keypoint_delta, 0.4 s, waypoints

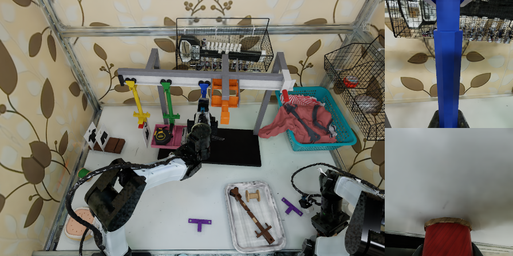R 452 854 200, 20 89 -40, 89 1 46, 42. L 28 602 566, 8 0 100, 100 0 -8, 14. Camera 881, -2 78 62, 100 2 0

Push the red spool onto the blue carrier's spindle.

R494458505522504525449504485 L500500500486500501514500499
